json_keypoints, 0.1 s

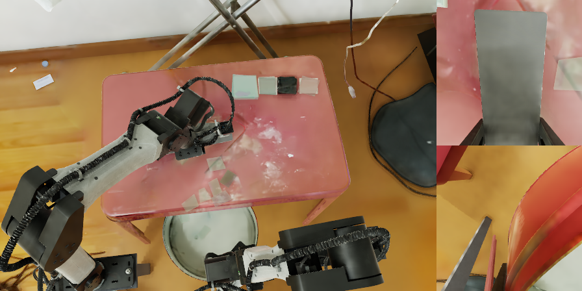R -16 -72 -95, -1 -2 -100, 74 68 -2, 4. L 308 31 67, 29 -20 -93, -96 -11 -28, 52. Camera 3 -9 856, 33 -3 -94, -11 -99 -1
{"right": {"points": [-15.6, -69.6, 24.6, -25.0, -80.0, -95.2, -7.5, -63.9, -95.6]}, "left": {"points": [272.8, 54.6, 179.3, 273.7, 26.6, 57.3, 342.1, 34.5, 77.0]}}

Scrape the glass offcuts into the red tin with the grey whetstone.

{"right": {"points": [-15.6, -69.6, 24.7, -23.4, -78.7, -95.1, -8.7, -65.2, -95.5]}, "left": {"points": [280.3, 48.0, 183.6, 294.8, 17.6, 67.4, 324.4, 18.3, 74.9]}}
